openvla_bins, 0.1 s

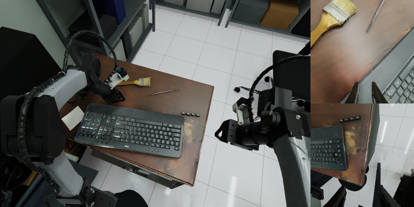R 228 109 544, -23 25 94, 94 31 14, 51. L -151 -25 735, 53 28 80, 63 51 -59, 21. Camera 705, 0 -48 -88

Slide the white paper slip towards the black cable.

123 127 136 126 123 128 101 117 131 127 125 127 119 46
